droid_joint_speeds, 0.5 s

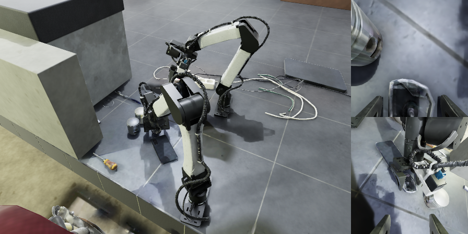R joints 4 71 49 -48 -55 -92, 230 -125 170, 13 84 -53, 93 9 36, 45. L joints -41 102 50 -6 12 18, 276 -5 17, 25 -49 -83, -89 -47 0, 68. Camera -60 690 773, 24 -70 -67, -95 -32 0

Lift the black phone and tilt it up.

[0.24, -0.21, -0.04, -0.01, 0.16, -0.04, 0.53, 0.00, -0.31, 0.08, -0.48, -0.06, -0.05, 0.27]
